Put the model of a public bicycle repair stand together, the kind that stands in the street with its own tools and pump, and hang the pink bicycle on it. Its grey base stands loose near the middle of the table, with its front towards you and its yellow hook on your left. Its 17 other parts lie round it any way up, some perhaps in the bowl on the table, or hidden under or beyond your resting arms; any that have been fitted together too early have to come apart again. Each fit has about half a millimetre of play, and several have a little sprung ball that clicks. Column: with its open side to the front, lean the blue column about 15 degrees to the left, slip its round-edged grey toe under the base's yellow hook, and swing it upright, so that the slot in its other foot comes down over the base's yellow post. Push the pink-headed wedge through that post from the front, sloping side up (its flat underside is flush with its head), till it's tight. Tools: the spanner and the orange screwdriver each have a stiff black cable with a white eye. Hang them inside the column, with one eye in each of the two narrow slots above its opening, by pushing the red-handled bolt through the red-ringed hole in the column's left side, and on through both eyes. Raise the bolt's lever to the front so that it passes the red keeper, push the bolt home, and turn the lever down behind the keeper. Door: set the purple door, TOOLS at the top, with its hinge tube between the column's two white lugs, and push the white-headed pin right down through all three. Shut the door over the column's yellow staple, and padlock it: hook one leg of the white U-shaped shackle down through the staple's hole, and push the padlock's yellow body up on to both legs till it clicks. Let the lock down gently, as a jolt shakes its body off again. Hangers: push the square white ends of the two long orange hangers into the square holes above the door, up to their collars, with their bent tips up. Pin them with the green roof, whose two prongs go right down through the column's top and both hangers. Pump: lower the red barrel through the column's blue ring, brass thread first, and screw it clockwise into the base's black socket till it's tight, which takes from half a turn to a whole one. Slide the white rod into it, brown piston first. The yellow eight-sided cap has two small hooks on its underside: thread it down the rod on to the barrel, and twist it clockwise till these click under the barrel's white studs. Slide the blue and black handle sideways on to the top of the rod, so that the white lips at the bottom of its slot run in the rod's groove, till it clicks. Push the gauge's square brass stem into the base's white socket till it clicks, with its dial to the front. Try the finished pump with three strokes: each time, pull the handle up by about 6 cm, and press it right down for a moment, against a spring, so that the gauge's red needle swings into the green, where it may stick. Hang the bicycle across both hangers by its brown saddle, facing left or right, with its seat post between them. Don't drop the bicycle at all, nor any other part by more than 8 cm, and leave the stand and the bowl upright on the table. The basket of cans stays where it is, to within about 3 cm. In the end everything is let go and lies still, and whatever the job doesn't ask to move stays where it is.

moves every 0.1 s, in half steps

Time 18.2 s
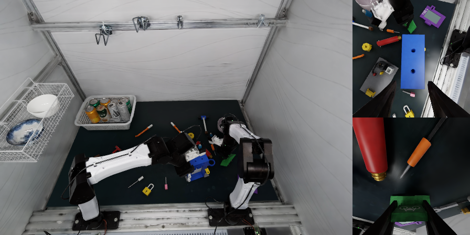C550 R567713360507600497568498573048 L514676329549585519535501406060

R499500504
hold
hold
R498500502500500502516
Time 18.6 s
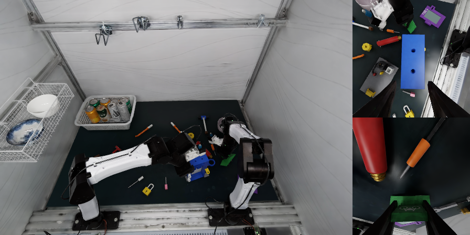C550 R567713360507600497568497573050 L514676329549585519535501406060

R498500502500500502516
R502500498498500500510
R502500488494500499500
R502500488494500499500
